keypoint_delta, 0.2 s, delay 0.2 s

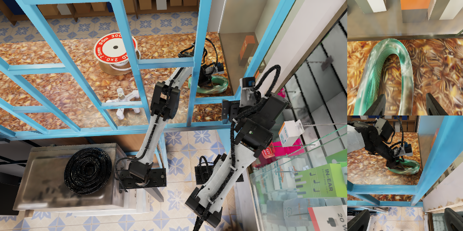R 216 595 368, -6 54 84, 100 -1 8, 94. L 182 838 636, 64 77 4, 4 2 -100, 53. Camera 933, -1 89 46, 100 2 0

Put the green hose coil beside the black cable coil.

R500500500 L498553505495503502491508493
